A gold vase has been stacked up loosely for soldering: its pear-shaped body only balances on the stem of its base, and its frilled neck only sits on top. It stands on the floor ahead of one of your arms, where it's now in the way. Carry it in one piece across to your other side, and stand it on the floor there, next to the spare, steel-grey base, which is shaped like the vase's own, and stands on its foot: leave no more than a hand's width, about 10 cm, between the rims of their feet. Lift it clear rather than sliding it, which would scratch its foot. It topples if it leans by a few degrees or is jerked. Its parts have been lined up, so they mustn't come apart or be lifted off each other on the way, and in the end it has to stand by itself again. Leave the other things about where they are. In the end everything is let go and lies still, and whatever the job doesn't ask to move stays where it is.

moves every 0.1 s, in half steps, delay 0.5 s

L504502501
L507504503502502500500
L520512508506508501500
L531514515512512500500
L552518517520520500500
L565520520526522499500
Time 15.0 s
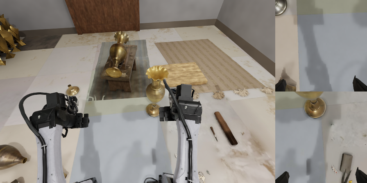C548 R539646339498588547600501503092 L422649334498590544600499506092

L588532524530530496500
L601542530531532494500
L618556535533536490500
L629562539536536485500
L640570543537536483500
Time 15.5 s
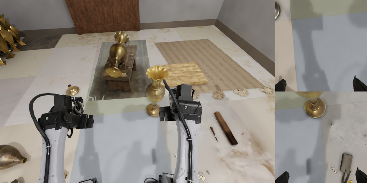C548 R539646339498588547600501503092 L427654338501587549600500498092

L645576544537536481500
L647582546535532479500
L648592552530528478500
L642604555527522479500
L637606558525518479500
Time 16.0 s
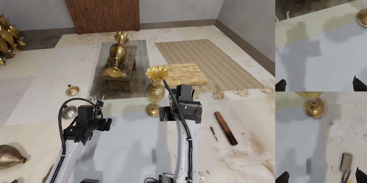C548 R539646339498588547600501503092 L451666349518570569596502472092

L623602560523512481500
L615596562523508481500
L602582564521504482500
L595558574525502481500
L581530576525500481500
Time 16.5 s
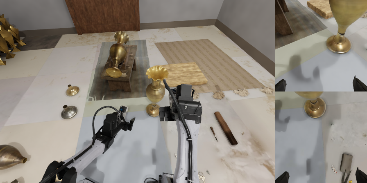C548 R539646339498588547600501503092 L484681363546537581586502450092

L570524570523498483500
L551512558517496485500
L540506550516496487500
L525496538512498490500
L519492527511498492500
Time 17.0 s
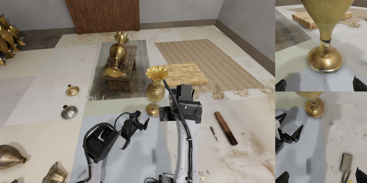C548 R539646339498588547600501503092 L510703377556514582582501443092

L512486518507498495500
L510484512505498495500
L508484511505498495500
L508486509505500495500
L508486509505500495500
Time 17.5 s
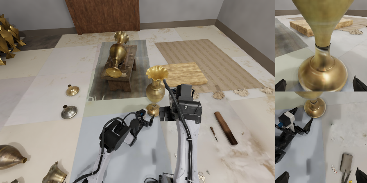C548 R539646339498588547600501503092 L516707385556504583583501444092

L510486508505500495500
L507490507
L505494503
hold
hold
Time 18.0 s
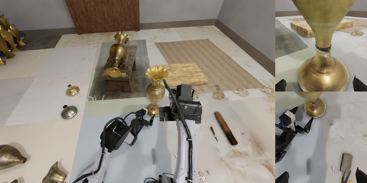C548 R539646339498588547600501503092 L517707386556503583583501444092

hold
hold
hold
L500500502500500500460
L503500504502500500460
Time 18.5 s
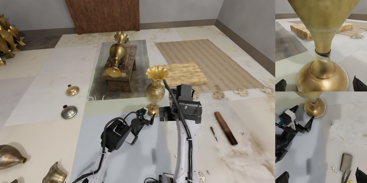C548 R539646339498588547600501503092 L518705387556500583583500444092

L511500514504500497481
L516500521506500497500
L526498532509500494500
L532498539511500494500
L535500544509500494500
L533500545507500497500
L528502540
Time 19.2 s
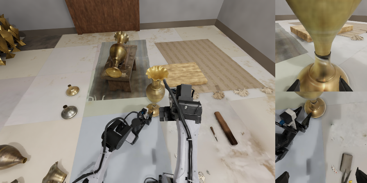C548 R539646339498588547600501503092 L519705389556498583583500444052

L523504534
L514508522
L508508513
L503510506
L503512504
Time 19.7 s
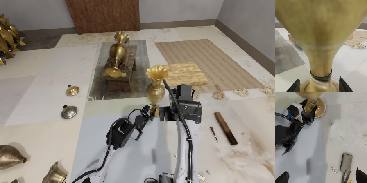C548 R539646339498588547600501503092 L527704399555488582583500444052

L502512502
L500510502
L500512502
L500510502
L500508500
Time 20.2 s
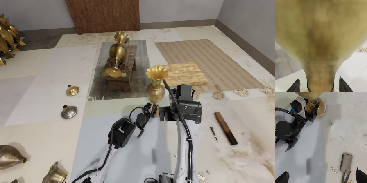C548 R539646339498588547600501503092 L528703401555488582583500444052

hold
hold
hold
hold
hold
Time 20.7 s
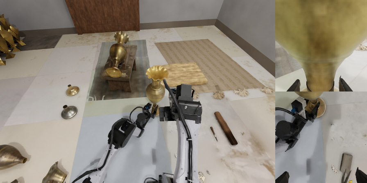C548 R539646339498588547600501503092 L529704402555489583583500444052

L500502498
L497502496
L497500496
L497502496
L497502496
L497502496
L497502496
L497502496
L497502496
L497502496
hold
L500496498
L500494500
L500492500
L500492500
L500494500
L500494500
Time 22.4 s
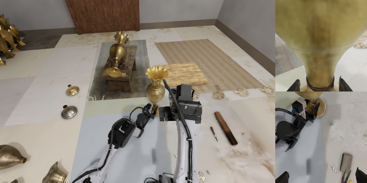C548 R539646339498588547600501503092 L528706401555491583583500444052

L500494500502500498495
L500494500502500498495
L500496500500500498495
L500498500500500500495
L500498500500500500495
L500498500500500498495
L500498500500500498495
L500498500500500500495
L500498502500500500495
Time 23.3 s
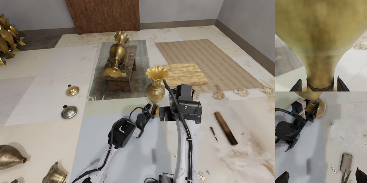C548 R539646339498588547600501503092 L528705401555490583583501444045

L498498502500500500495
L498500502500500500495
L498498502500500500495
L500498500500500500508
hold
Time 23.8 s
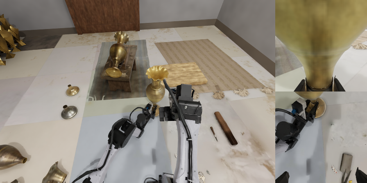C548 R539646339498588547600501503092 L529705401556490583583501444037

hold
hold
L500494500500500498490
L500490502
L500482502
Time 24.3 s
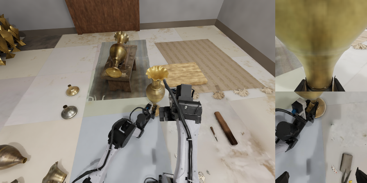C548 R539646339498588547600501503092 L529705401556490583583501444036

L502474502
L502470502502500498490
L500468502
L500468502
L500468502
L502468502
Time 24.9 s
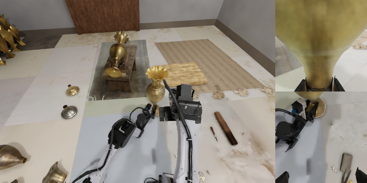C548 R539646339498588547600501503092 L529705401556490583583501444036

L502468502
L500470502
L500470502505500495490
L500470502505500495490
L502470502505500495490
L502472502505500495490
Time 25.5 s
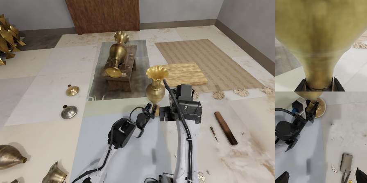C548 R539646339498588547600501503092 L529705401556491583583501444036

L500472502505500495490
L500472502505500495490
L500474502506500497490
L502474502506500497490
L502474502506500497490
L500476502506500497490
L500476502
L502476502
L502476502
L500476502
L500478502
L502478502
L502478502
L500478502
L500480502
L502482502
L502486502
L500492502
L500494502
L502496502
L502496500
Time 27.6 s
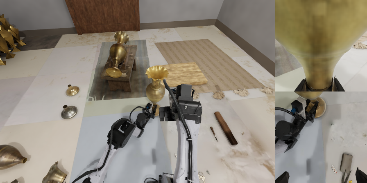C548 R539646339498588547600501503092 L529704401556491583583500444036

L500496502
L500496502
L502496502
L500496502
L500496502
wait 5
L500496500
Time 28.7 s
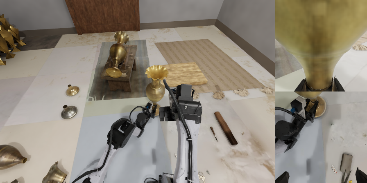C548 R539646339498588547600501503092 L529703401556490583583500444036

L498496500
L494494501
L490494500
L484492501500498500490
L476492500
L464492503498494500490
L454496503496494501490
L443502500494492503490
L439512499493492503490
L435520498491490506490
L434526496489490506490
L432526496489490506490
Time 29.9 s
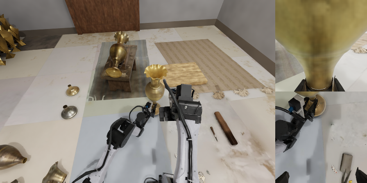C548 R539646339498588547600501503092 L527700402555488583583500445036

L432524496491490504490
L432520494493490503490
L430520495491490504490
L432520494491490504490
L432522494491490504490
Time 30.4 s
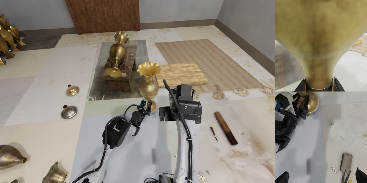C548 R539646339498588547600501503092 L517696403550487586587500450036

L431526492491490504490
L431528492489490504490
L431530492489490504490
L433532492489490504490
L433532492489490504490
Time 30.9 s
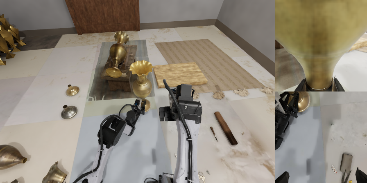C548 R539646339498588547600501503092 L506694404544487589590500456036

L433534490489490504490
L433534490489488504490
L433534490489488504490
L435536490489488504490
L435538490488490502490
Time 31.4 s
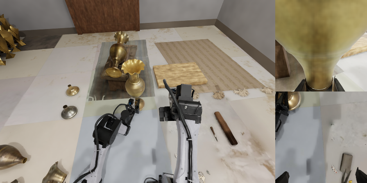C548 R539646339498588547600501503092 L494692406537487592593500463036

L433540490488490502490
L433542490488488502490
L433542488486488503490
L435542488486488503490
L437542487486490503490
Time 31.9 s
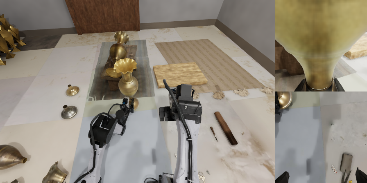C548 R539646339498588547600501503092 L483691407530487594595500470036

L435542488488488502490
L434544486488488502490
L434544486486488503490
L437544487486488503490
L437544487486488503490
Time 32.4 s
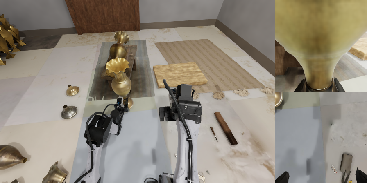C548 R539646339498588547600501503092 L471690408523487597597500477036

L437546487486488501490
L436546485486488501490
L434546486486488501490
L434546486486488501490
L436544485488488500490
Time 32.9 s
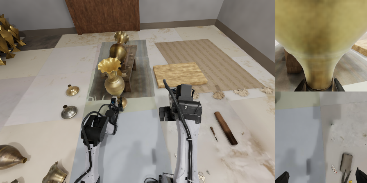C548 R539646339498588547600501503092 L459690409515486598599500485036

L438544485488488500490
L440544485488488500490
L440546485486488501490
L438548485486488501490
L437550487486488499490
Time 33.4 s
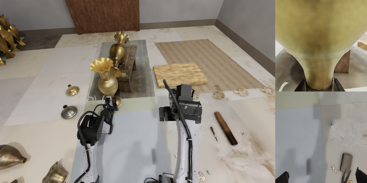C548 R539646339498588547600501503092 L447690410507487599600500493036

L437550487486488499490
L437550489487488498490
L439552491487488498490
L440552493487490498490
L440554495487490498490
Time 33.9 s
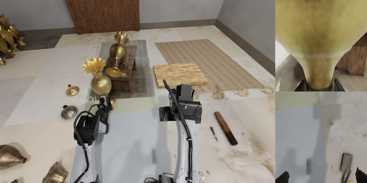C548 R539646339498588547600501503092 L436690410499486599600500501036

L441554499487488498490
L441556501487488498490
L442560503487490498490
L442568503485490497490
L440576503483490497490
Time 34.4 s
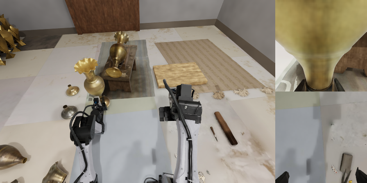C548 R539646339498588547600501503092 L424690410491486599600500509036

L442586503481490497490
L446594504481490495490
L452602505479492496490
L456610504477492494490
L462614501477494494490
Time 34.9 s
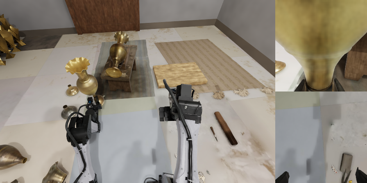C548 R539646339498588547600501503092 L413686410483482597599500517036

L464614501476494492490
L472612501476496492490
L476608502477496494490
L480606502477496494490
L484608501477498494490
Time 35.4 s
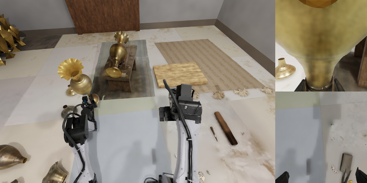C548 R539646339498588547600501503092 L403684411478479595597500523036

L486610501476498492490
L488610500476498492490
L488610500476498492490
L490608500477498494490
L490608500477498494490
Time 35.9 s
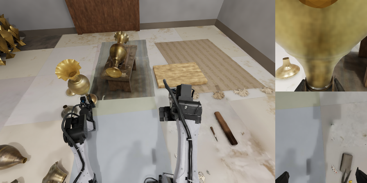C548 R539646339498588547600501503092 L400684411475479595597500525036

L492600500477500494490
L494578499481500495490
L497542496491500498490
L501508496
L504490497
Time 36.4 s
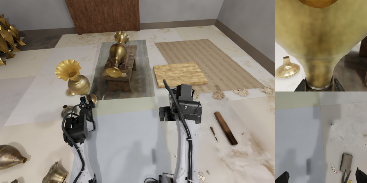C548 R539646339498588547600501503092 L399687411475481595597500526036

L504490497
L504492497
L504496497
L504498497
hold
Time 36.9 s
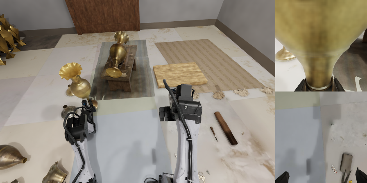C548 R539646339498588547600501503092 L397699411474491596596500527036

hold
hold
hold
hold
hold
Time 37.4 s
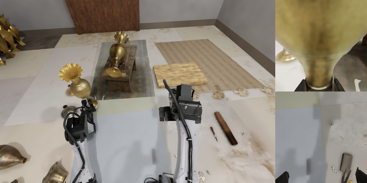C548 R539646339498588547600501503092 L397698411474489596596500527036

hold
L500496500
L500496500
L500496500
L500496502
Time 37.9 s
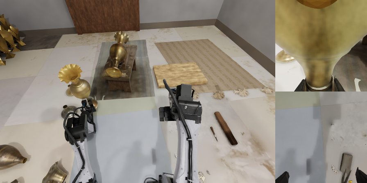C548 R539646339498588547600501503092 L398699411474490596596500527036

L500496500
hold
L500498500
L500500500
L500502502
L500504502
L500506500
L500510500
L500512500
L500516502
L500520502
L498526502
L498528502496500499490
L498532502
L500536502
L500538502
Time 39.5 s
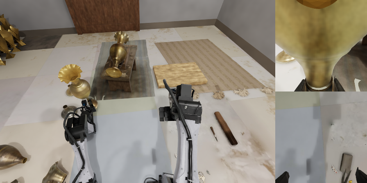C548 R539646339498588547600501503092 L398698411474489596596500527036

L498540502
L498542502
L500544502
L500544502494500499490
L498544502494500499490
L498542502
L500542502
L501540504
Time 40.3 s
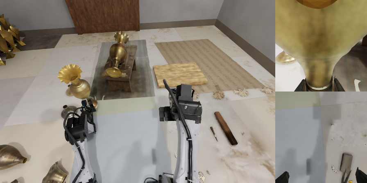C548 R539646339498588547600501503092 L398698411474488596596500527036

L501538504
L498538502
L498538502
L499532504
L499518504
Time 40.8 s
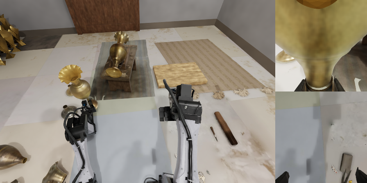C548 R539646339498588547600501503092 L398699410474489596596500527036

L499496506
L499486506
L499486506
L499490504
L498494502
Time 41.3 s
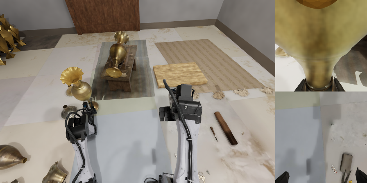C548 R539646339498588547600501503092 L398705410474492596596500527036

L500496500
hold
hold
hold
L500498500500500500507
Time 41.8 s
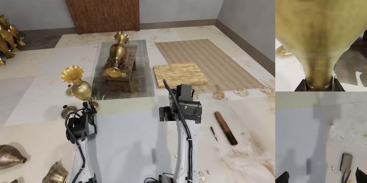C548 R539646339498588547600501503092 L398704411474491596596500527036

L500500500
L500502500
L500504500
L500506500
L500508500
L500510500
L500512500
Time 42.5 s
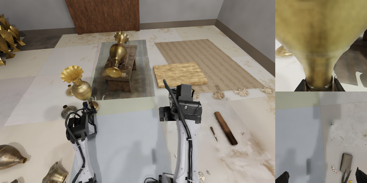C548 R539646339498588547600501503092 L398704411474491596596500527036

L500514500
L500516500
L500516500
L500514498
L500516498
L500520498
L500520500
L502520498
L502522498
L501522496
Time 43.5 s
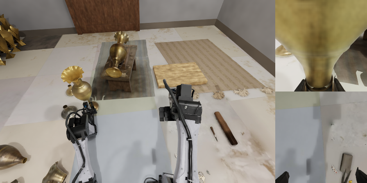C548 R539646339498588547600501503092 L398705411474491596596500527036

L501512496
L501504496
L501504496
L501504496
L501504496
L501504496
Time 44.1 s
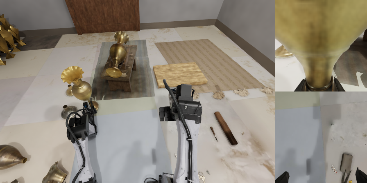C548 R539646339498588547600501503092 L397705411474490596596500527036

L499504496
L499504496
L501504496
L502504498
L501504496
L501502496
hold
L501502496
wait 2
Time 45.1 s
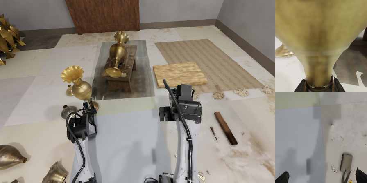C548 R539646339498588547600501503092 L397705411474490596596500527036

hold
hold
hold
L500500500500500500540
L500500500500500500540
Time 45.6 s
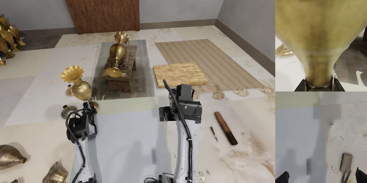C548 R539646339498588547600501503092 L398705411474491596596501527036

L500528500493500497536
L500576500483500495517
L500582500482500493508
L500580500482500493500
L500566498485500495500
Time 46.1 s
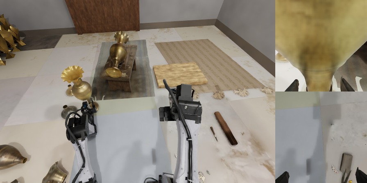C548 R539646339498588547600501503092 L398698411474484595596500527066

L500538498493500497500
L501514496
L503506493
L505500481
L508498466
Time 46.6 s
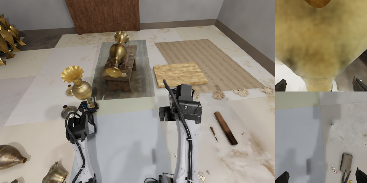C548 R539646339498588547600501503092 L398701411474487596596500527091

L516498444493500497500
L520484431489500496500
L522444421489500496500
L521408417493500497500
L521404419491500498500
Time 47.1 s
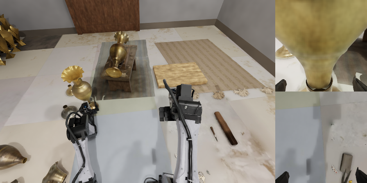C548 R539646339498588547600501503092 L398705410474489596596500527091

L522416421487500496500
L518434434489500496500
L514440444493500497500
L509458462
L507470472
